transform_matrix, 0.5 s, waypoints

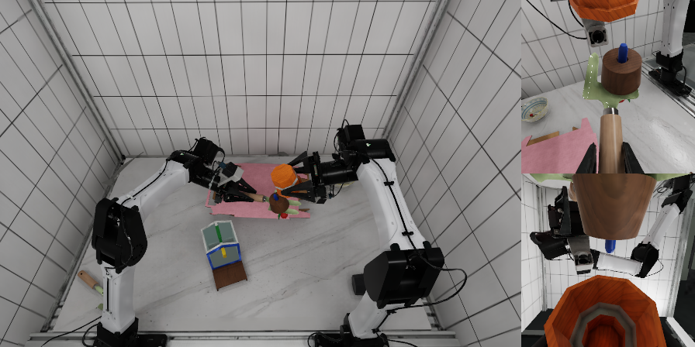R 302 -123 375, 0 97 -26, -100 -1 -6, 62. L 349 -26 249, -27 -93 -25, -95 30 -12, 23. Camera -130 -64 898, 66 1 -75, 0 -100 -1
right matrix: 0.057 -0.998 0.003 0.302 -0.255 -0.011 0.967 -0.123 -0.965 -0.056 -0.255 0.375; gripper: 0.062
left matrix: -0.184 -0.946 -0.266 0.349 -0.201 0.301 -0.932 -0.026 0.962 -0.119 -0.245 0.249; gripper: 0.023

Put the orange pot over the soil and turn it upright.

right matrix: -0.039 -0.998 -0.042 0.297 -0.320 -0.027 0.947 -0.103 -0.946 0.050 -0.319 0.355; gripper: 0.021
left matrix: -0.185 -0.946 -0.266 0.349 -0.201 0.301 -0.932 -0.026 0.962 -0.119 -0.245 0.249; gripper: 0.000
